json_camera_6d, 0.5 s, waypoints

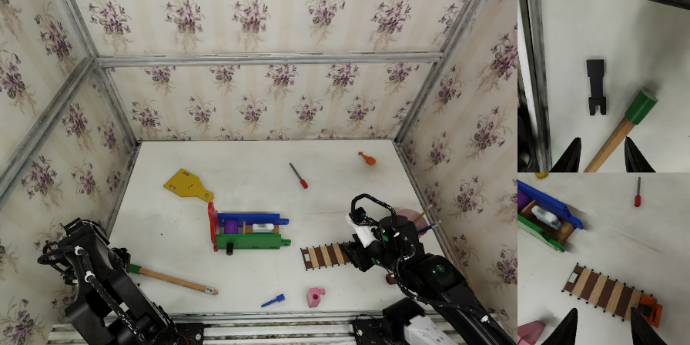R 252 194 782, -40 -2 92, 84 -41 35, 49. L -377 299 793, 0 62 79, -20 -77 60, 41. Camera 875, 0 -64 -77
{"right": {"position": [0.252, 0.194, 0.782], "rotation": [-0.364, -0.914, -0.180, 0.843, -0.406, 0.353], "gripper": 0.049}, "left": {"position": [-0.377, 0.299, 0.793], "rotation": [-0.979, 0.163, -0.123, -0.204, -0.771, 0.603], "gripper": 0.041}}

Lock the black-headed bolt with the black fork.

{"right": {"position": [0.252, 0.194, 0.783], "rotation": [-0.364, -0.914, -0.180, 0.843, -0.406, 0.353], "gripper": 0.049}, "left": {"position": [-0.377, 0.308, 0.793], "rotation": [-0.979, 0.158, -0.130, -0.204, -0.744, 0.636], "gripper": 0.041}}
